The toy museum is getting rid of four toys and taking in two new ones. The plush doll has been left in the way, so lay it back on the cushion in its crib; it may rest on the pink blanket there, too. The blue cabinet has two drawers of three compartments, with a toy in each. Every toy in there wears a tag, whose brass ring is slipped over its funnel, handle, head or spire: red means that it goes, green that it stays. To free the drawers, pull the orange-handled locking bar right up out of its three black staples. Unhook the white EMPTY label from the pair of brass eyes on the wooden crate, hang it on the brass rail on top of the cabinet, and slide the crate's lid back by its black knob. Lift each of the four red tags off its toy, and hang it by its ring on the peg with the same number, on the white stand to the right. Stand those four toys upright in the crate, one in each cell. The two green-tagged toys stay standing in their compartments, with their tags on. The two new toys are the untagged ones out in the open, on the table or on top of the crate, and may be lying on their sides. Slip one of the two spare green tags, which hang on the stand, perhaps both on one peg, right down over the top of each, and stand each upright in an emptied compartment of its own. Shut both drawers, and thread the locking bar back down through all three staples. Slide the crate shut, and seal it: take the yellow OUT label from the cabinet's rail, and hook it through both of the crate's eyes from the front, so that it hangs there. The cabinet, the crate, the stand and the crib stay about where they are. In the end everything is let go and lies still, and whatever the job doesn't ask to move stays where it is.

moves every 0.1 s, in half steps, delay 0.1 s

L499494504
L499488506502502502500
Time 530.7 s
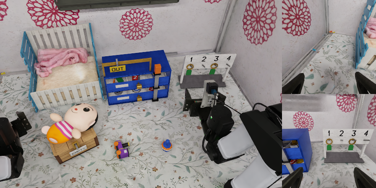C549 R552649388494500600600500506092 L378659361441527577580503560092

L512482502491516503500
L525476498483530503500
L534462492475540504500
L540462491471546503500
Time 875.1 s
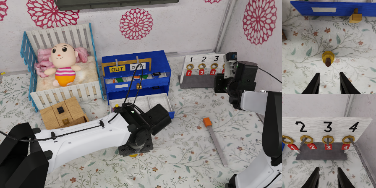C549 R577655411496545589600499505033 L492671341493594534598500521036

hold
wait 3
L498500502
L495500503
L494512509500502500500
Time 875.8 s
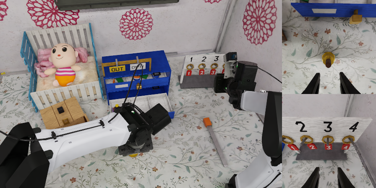C549 R577655411496545589600499505033 L492671341492593535598500521036

L496522511
L498526512500504500500
L503518509
L505516507
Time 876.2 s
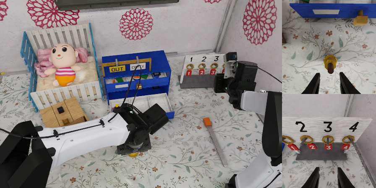C549 R577655411496545589600499505033 L491674343492593534598501520036

L505514507
L503518507
L501520504
L502520502
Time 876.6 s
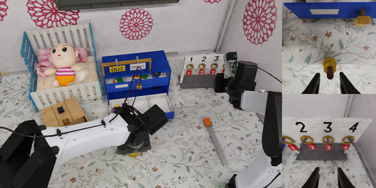C549 R577655411496545589600499505033 L491676344492593535598501519036

L504518501
L504512501
L504506501
L504504501
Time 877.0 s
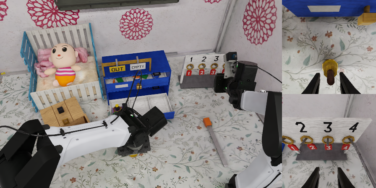C549 R577655411496545589600499505033 L491678344492593535598501519036

hold
hold
hold
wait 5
L500500498498500498463
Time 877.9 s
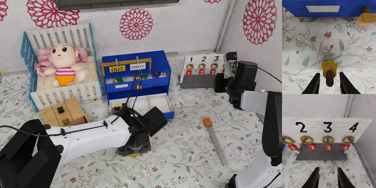C549 R577654411496545589600498505033 L491678344492593535598501519036

L500500498498500498463
L500500498498500500484
L502498498498500500489
L502498498498500500489
